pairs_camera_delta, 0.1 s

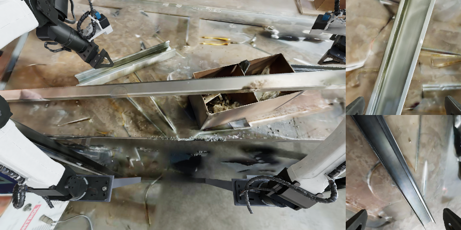R 527 -221 500, 7 8 99, 48 -87 4, 94. L -259 -218 550, 34 7 94, 69 66 -30, 94. Camera 551, 0 -37 -93

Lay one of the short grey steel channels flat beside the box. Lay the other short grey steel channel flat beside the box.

R: position x=+26 y=+11 z=+52 rotation rx=-3.5 ry=-1.6 rz=-13.9 | L: position x=+25 y=-20 z=+27 rotation rx=+2.0 ry=+5.4 rz=+9.2
